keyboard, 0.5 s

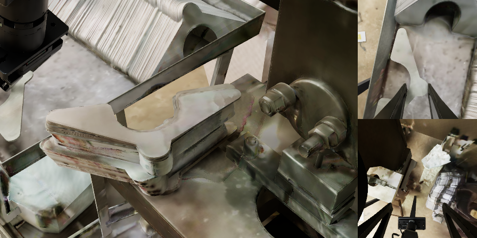R 415 158 118, 22 88 42, 88 1 -48, 93. L -206 427 513, -28 92 28, 60 -6 80, 40. Camera 460, 0 70 71, 100 0 0

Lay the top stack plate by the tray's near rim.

L> x11
